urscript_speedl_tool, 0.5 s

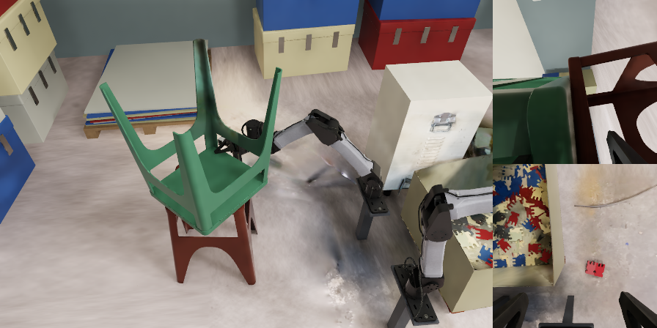R 784 875 585, 46 89 4, 5 2 -100, 92. L -157 1006 1127, -89 4 -46, 7 100 -3, 62. Camera 1469, -3 68 73, 100 4 0

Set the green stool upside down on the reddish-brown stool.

speedl(in_tool([0.000, 0.000, 0.000, 0.00, 0.00, 0.00]), a=5) # right
rq_move(0) # right
speedl(in_tool([0.007, 0.000, -0.006, 0.00, 0.01, 0.00]), a=5) # left
rq_move(0) # left
